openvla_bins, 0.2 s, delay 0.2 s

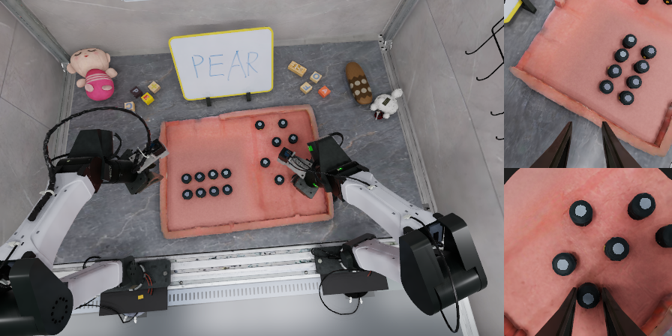R 136 30 833, -35 5 94, 56 -79 25, 36. L -273 11 778, 41 1 91, 57 78 -27, 42. Camera 827, 0 -30 -95

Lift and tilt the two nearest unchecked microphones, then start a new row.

128 127 126 130 128 128 54 166 124 123 126 129 132 118
